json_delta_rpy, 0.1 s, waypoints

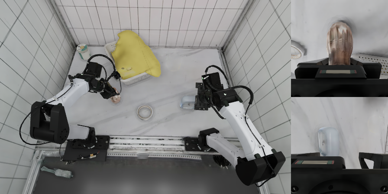R 213 -256 177, 52 7 -85, 85 -3 52, 85. L 268 202 117, 31 -39 -87, 77 64 -1, 44. Camera -200 3 887, 49 1 -87, 2 -100 0

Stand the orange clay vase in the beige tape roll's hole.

{"right": {"position": {"x": 0.3, "y": -0.1, "z": -0.8}, "rotation": {"roll": 0.0, "pitch": -0.1, "yaw": 0.0}}, "left": {"position": {"x": -17.4, "y": 3.8, "z": 30.0}, "rotation": {"roll": 1.5, "pitch": 5.6, "yaw": 0.6}, "grip": 0.00}}
